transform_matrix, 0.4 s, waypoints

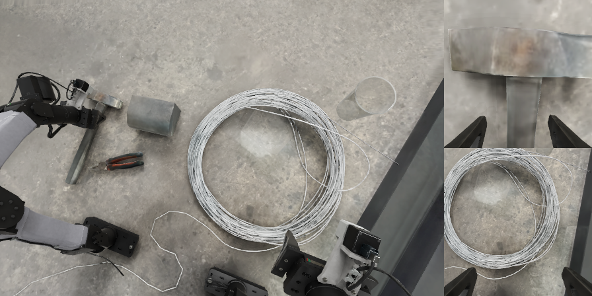R 270 -278 327, 49 -2 -87, -2 -100 0, 92. L 371 453 34, 30 1 -95, 5 -100 0, 70. Camera 340 -90 727, 11 9 -99, 35 -94 -4
right matrix: 0.872 -0.025 0.490 0.270 -0.020 -1.000 -0.015 -0.278 0.490 0.004 -0.872 0.327; gripper: 0.092
left matrix: 0.954 0.045 0.297 0.371 0.044 -0.999 0.011 0.453 0.297 0.003 -0.955 0.034; gripper: 0.070

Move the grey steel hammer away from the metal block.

right matrix: 0.871 -0.024 0.490 0.270 -0.020 -1.000 -0.015 -0.278 0.490 0.003 -0.872 0.327
left matrix: 0.958 0.026 0.286 0.369 0.025 -1.000 0.005 0.450 0.286 0.003 -0.958 0.015; gripper: 0.030
